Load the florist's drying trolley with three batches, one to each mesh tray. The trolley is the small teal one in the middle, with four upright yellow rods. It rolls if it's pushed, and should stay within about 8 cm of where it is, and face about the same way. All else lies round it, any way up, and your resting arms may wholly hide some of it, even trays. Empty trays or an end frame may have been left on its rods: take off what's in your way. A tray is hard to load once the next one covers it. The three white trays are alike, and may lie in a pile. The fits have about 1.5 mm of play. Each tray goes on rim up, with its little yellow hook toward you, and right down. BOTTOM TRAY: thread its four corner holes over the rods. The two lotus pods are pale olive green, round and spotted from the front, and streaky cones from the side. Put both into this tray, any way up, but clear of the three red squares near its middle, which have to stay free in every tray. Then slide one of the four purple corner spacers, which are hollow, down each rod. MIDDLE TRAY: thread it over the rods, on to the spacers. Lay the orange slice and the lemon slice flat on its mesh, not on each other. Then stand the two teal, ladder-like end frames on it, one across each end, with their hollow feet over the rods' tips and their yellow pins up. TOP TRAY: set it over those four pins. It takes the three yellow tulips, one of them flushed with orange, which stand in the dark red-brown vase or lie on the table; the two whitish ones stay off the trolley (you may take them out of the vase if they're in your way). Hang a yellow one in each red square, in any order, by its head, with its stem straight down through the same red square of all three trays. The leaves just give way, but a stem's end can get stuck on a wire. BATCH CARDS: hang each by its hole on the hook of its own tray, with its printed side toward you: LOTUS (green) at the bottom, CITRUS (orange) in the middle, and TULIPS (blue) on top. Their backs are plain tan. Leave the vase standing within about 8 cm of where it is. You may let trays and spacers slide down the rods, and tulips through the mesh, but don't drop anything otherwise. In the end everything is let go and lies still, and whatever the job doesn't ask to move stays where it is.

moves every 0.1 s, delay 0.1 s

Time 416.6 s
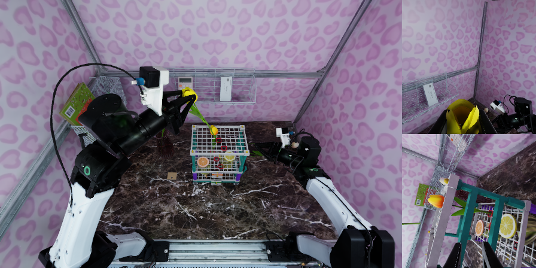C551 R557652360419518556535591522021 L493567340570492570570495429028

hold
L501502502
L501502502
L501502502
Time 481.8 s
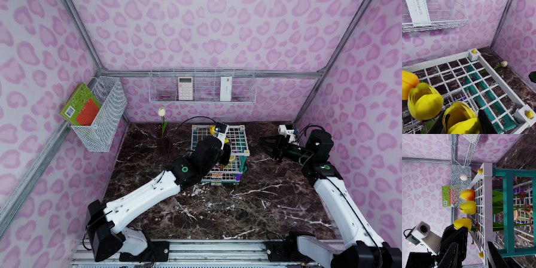C551 R556636354414513550515599500029 L524638355551537577585488449029

L499498501
L498497501
L498497501
L499497501
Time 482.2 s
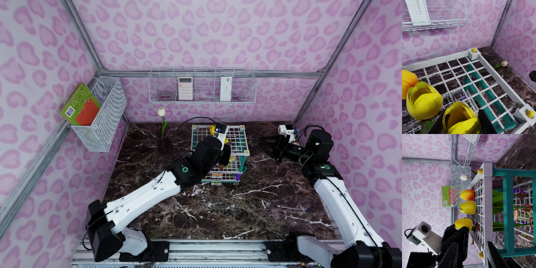C551 R556636354414513550515599500029 L524638355552537577585488449029

L499498501
hold
hold
hold
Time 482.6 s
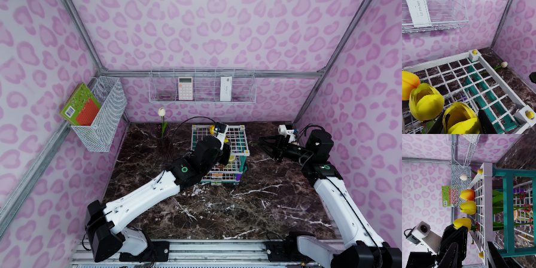C551 R556636354414513550515599500029 L523638355552536578585488449029

hold
hold
L500500500500500500516
R499500500 L500500500500500500516
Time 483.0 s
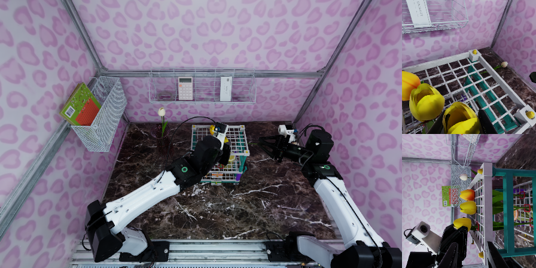C551 R556636354414513550515599500029 L523638355552536578585488449032

L500500500500500500510
hold
L497500495
L495499491499499501500
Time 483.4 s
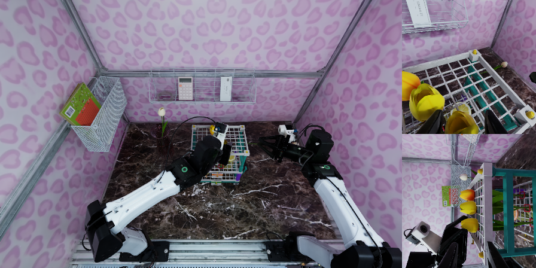C551 R556636354414513550515599500029 L523638355552536578585488449044

L488498483498499502500
L483499477497498502500
L477498474495497501505
L473498475494495499500
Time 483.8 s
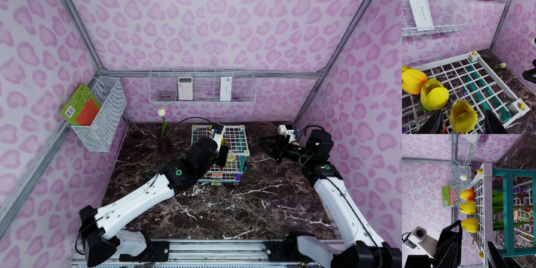C551 R556636354414513550515599500029 L520634351552534578585488449045

L466497489492491495513
L461499500491487493511
L471506504491489495506
L469507509491487494509
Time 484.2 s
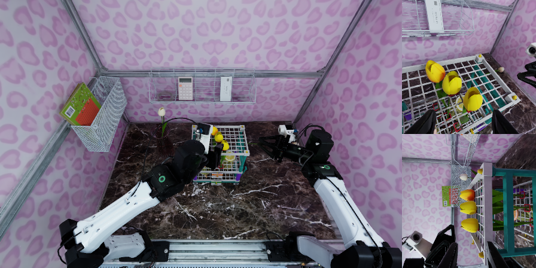C551 R556636354414513550514599500029 L510628347549532581587480455058

L467506511491486492509
L468504511491486493505
L464500509492485491500
L463498508492485490500
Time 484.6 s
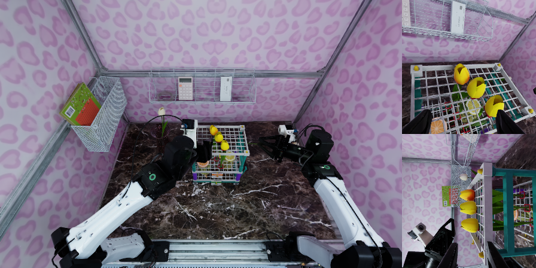C551 R556636354414513550514599500029 L500627351541533585590471468066

L466496507494486490500
L463493506494485488500
L462491505495485487500
L466492504495486489500
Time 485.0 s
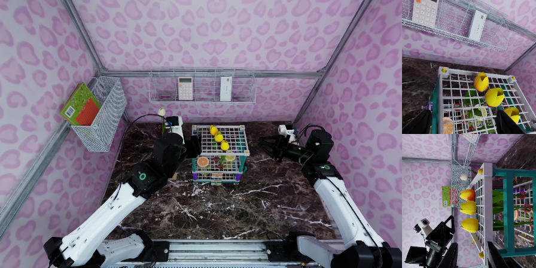C551 R556636354414513550514599500029 L488625353532533589590460483066

R500495495497500500514 L465492502495486487500
R500489490495500500514 L464492501495485486500
R500488490495499500508 L470496501495487489500
R497474486496500499518 L476503502492488489500
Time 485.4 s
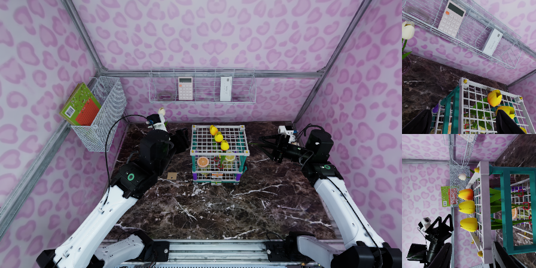C551 R556636353414514549514599496042 L476622355522532592586449498066

R494466482496500498518 L479511504490489488500
R484463479496500498517 L483528511484489488500
R475465477496499497508 L492540515480490489500
R478479482495499497500 L501538512482494492500
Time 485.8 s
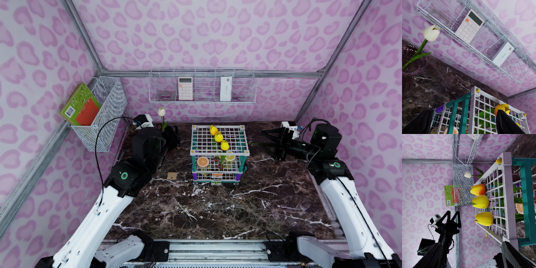C551 R553626349414516549515599495065 L469624357514537592579440512066

R478486485493500497500 L504542511482495493500
R475489485492500497500 L502542510482494492500
R473489484492498497500 L501540510482493493500
R473486481493498497500 L501546510480493493500
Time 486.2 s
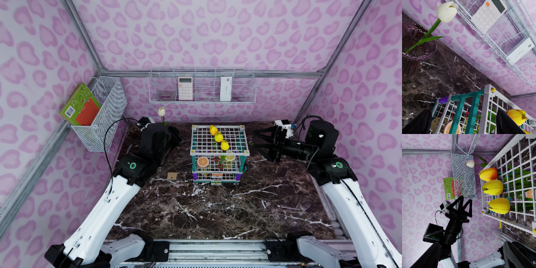C551 R543620343412520544518598492067 L469635361512550586574438526066

R474487481493499496500 L501547508480492493500
R475490481493499496500 L499541506482492494500
R477490478494499495500 L499542505481491494500
R478490476494499495500 L497544504480491494500
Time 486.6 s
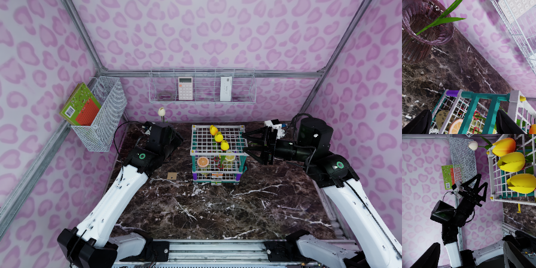C551 R533615336411524538521597490067 L469647364510563577568439541066

R481491476494499495500 L497540503482491494500
R483490473495499495500 L496540501482490494500
R484491471495499495500 L496540499481489494500
R486492473495499495500 L496539498482489495500
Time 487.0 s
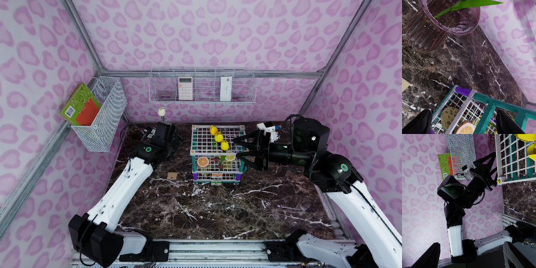C551 R525610327410528533525596489067 L468658365507573568561443555066

R489491471496499495500 L495541497481489495500
R491490470496500494500 L495541495481488495500
R492492470497500494500 L494538494482488495500
R495491468498500495500 L494539493481487495500
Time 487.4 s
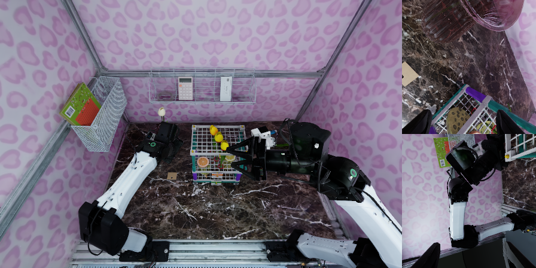C551 R519606315409531527529595488067 L467668366505582557552449569066

R498494468498500495500 L493540491480487495500
R499495472499500495500 L493536491481488496500
R503498470499500495500 L493537489481487497500
R505502467500499495500 L493536487480486497500
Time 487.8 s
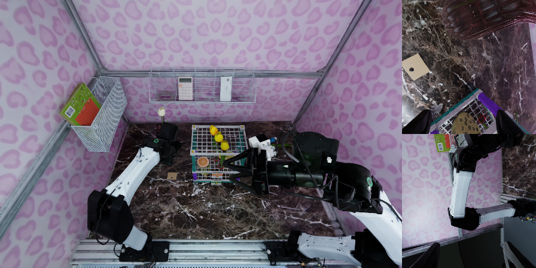C551 R516602303408534522532594490067 L465678365504589545542458581066

R506505470500499495500 L493533487482487497500
R512503469501499496500 L492534485481486497500
R515503468501498497500 L491535483480485498500
R514504471501498497500 L493533483480486498500
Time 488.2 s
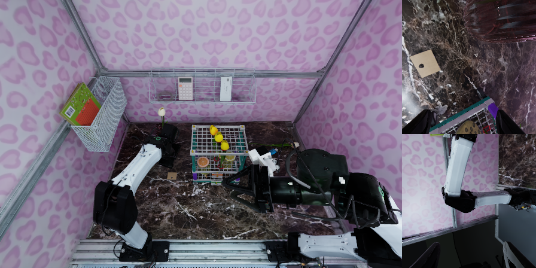C551 R516603290408537516536593493067 L463686364503594534530467589066

R514505472501496497500 L492536480478485498500
R512508474501495497500 L491536479478483498500
R508509481501496496500 L492528481482486499500
R506508492501499497500 L493528482482487500500
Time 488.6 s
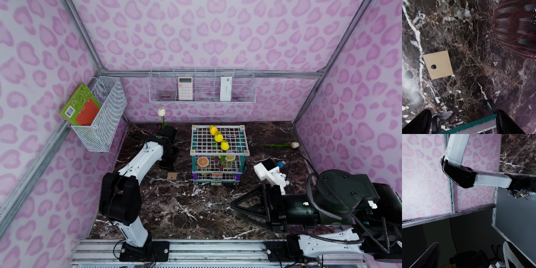C551 R519602279407536508536593497067 L461695362503598520517479596066

R504506502501502497500 L494527482483488500500
R503505502500502498500 L494526483484490500500
R503505501 L494525484486492501500
R503504501 L495522485488494501500
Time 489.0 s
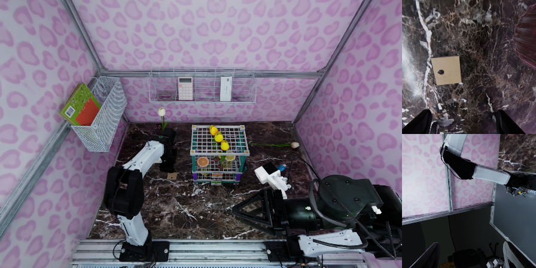C551 R520603278408537508537593498067 L460701361503599512508487599066

R503504501 L495522485489495502500
R502502500 L495523485489495502500
L495521484489496502500
L495521482489497502500
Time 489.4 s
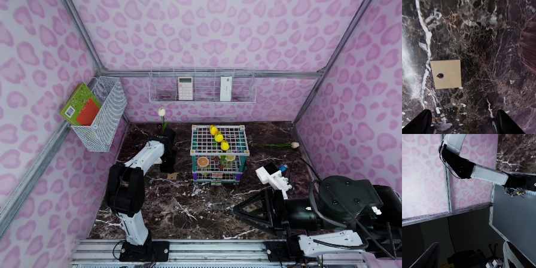C551 R521604278408538508538592497067 L460703361503599511505489599066

L496521480488497502500
L496522479488497503500
L496522479488497503500
L496519480489498503500
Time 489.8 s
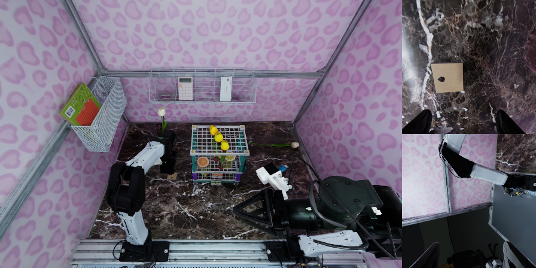C551 R521604278408539509538592497067 L459706361503600509504490599066

L496516481489498503500
L496514482490498502500
L496514482490498502500
L496514482490498503500
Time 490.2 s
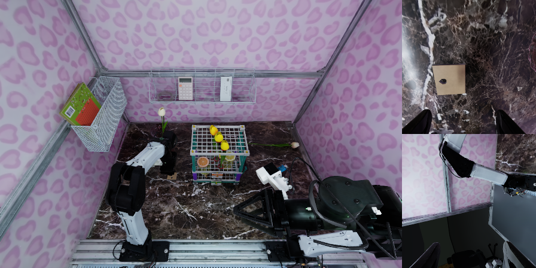C551 R521604278408539509538592497067 L459707360503600509504491600066

L496514482489498503500
L496512483490498502500
L497508486492499502500
L498502491496499501500
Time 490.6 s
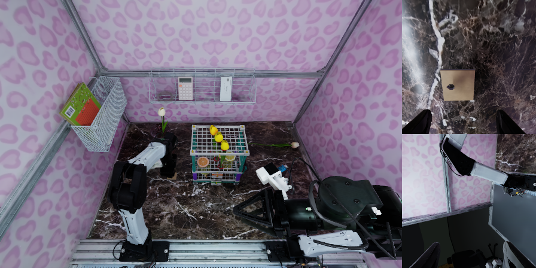C551 R521604278408539508539592497067 L459710358502600502503498600066

L499500496
hold
hold
hold
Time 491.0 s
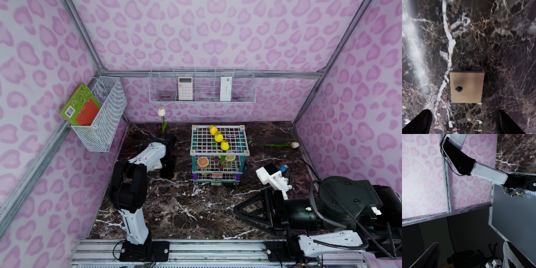C551 R521604278408539508539592497067 L458710356501600499502501600067

hold
L500504503
L500508505502500500500
L500514507
L500517508503501500500
L500514508504501500500
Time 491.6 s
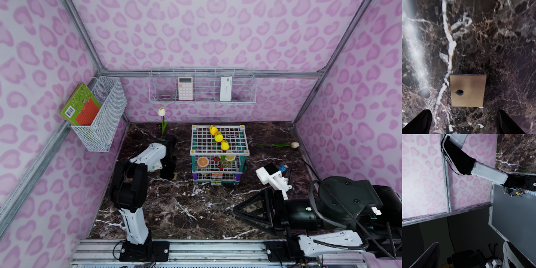C551 R521604278408539508539592497067 L458712356501600499502501600067

L500511507504501500500
L500509507503500500500
L500509507
L499510505
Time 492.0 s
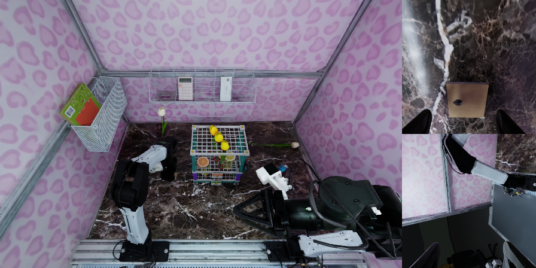C551 R521604278408539508539592497067 L458716356501600500502500600067

L499511504501500501500
L499508504
L499507505
L499505504
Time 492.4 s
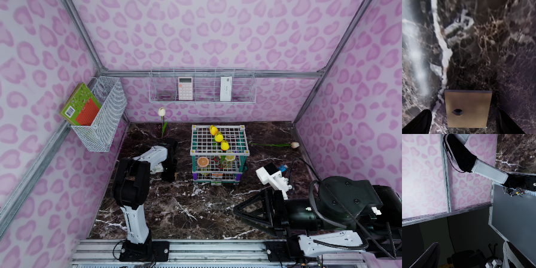C551 R521604278408539508539592497067 L458719356501600499502501600067

L499504503
L499503503
L500502504
L500501505
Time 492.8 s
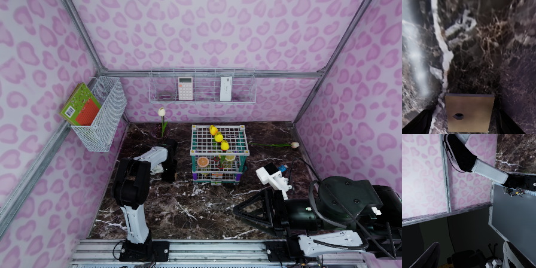C551 R521604278408539508539592497067 L458720355501600499502501600067

L500501505
L500501504
L500501502
hold
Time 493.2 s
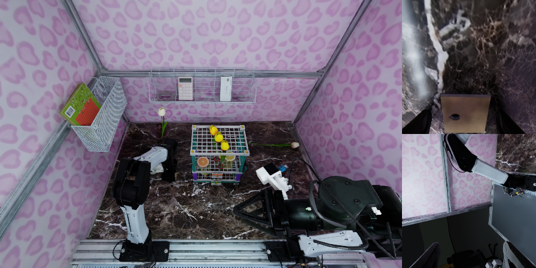C551 R521604278408539508539592497067 L458720356500600500502500600067

hold
hold
hold
hold
L500500499499501500470
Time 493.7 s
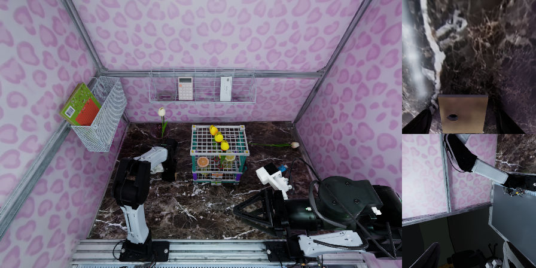C551 R521604278408539508539592497067 L458720357500600501502499600067

L500500499499501500470
L500500500500500500483
L500500501500500500495
L500500501500500500495
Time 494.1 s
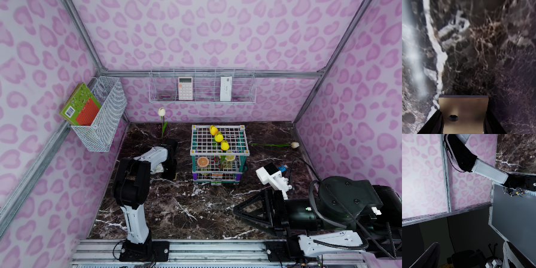C551 R521604278408539508539592497067 L458720356500600500502500600042

L500500501500501500495
L500495499499500500505
L499491497498500500500
L499482495
L499474496498500500500
L500468502501500500500
L501464507504500499500
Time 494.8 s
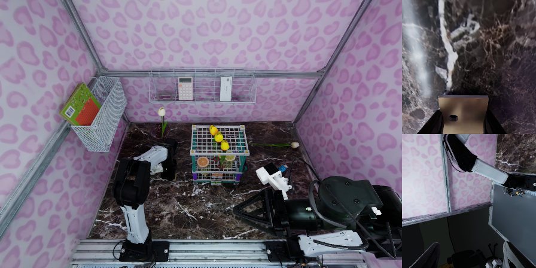C551 R521604278408539508539592497067 L458718355499600497502503600041

L501470506505500499500
L501475504504500499500
L500481502503500499500
L500484503503500499500
